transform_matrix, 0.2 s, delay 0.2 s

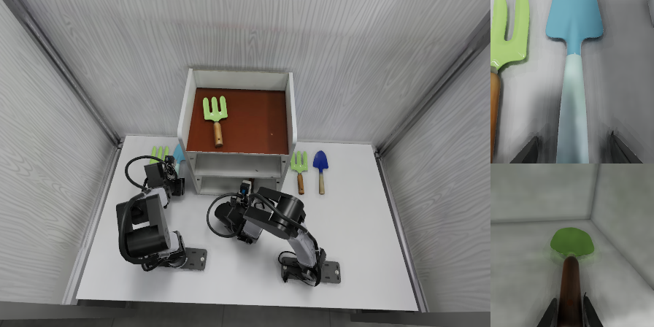R 278 3 33, 97 -18 -19, -17 -98 6, 22. L 281 304 15, 60 2 -80, 3 -100 0, 63. Camera -155 0 976, 50 3 -87, 9 -100 2
right matrix: 0.193 -0.169 0.967 0.278 0.025 -0.984 -0.177 0.003 0.981 0.059 -0.186 0.033; gripper: 0.022
left matrix: 0.799 0.030 0.600 0.281 0.025 -1.000 0.017 0.304 0.600 0.002 -0.800 0.015; gripper: 0.063

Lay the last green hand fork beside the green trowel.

right matrix: 0.333 -0.152 0.930 0.250 -0.040 -0.988 -0.147 0.012 0.942 0.011 -0.336 0.041; gripper: 0.019
left matrix: 0.782 0.021 0.623 0.273 0.019 -1.000 0.010 0.304 0.623 0.004 -0.782 0.071; gripper: 0.064
